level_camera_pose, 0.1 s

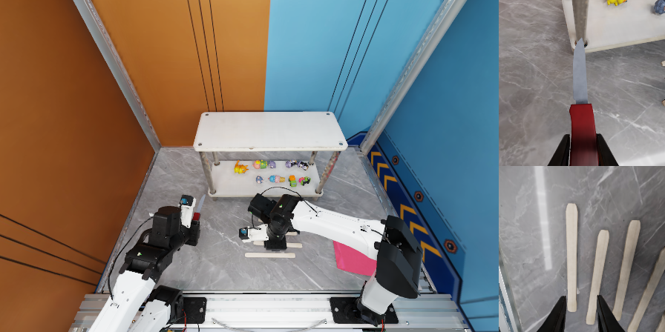R 70 714 241, -11 99 -3, -2 3 100, 30. L -198 656 291, 14 71 69, 98 0 -21, 26. Camera 797, 0 77 64, 100 1 0
R517678310489599497498503600030 L450664323514571569598500479026

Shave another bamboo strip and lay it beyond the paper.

R510682309495600499502501600031 L450664323514571569598500479000
